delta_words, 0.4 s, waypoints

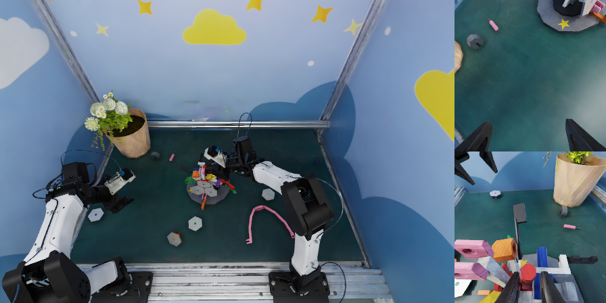R -78 713 498, -91 39 14, 14 -2 99, 20. L -379 721 395, 33 79 52, 67 20 -72, 78. Camera 889, 0 77 63, 100 0 0

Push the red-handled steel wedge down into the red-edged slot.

R right 30 up 18 near 13 tipnear 1 ccw 2 close 1 L left 94 down 41 near 18 tipnear 21 cw 8 tipleft 31 open 1
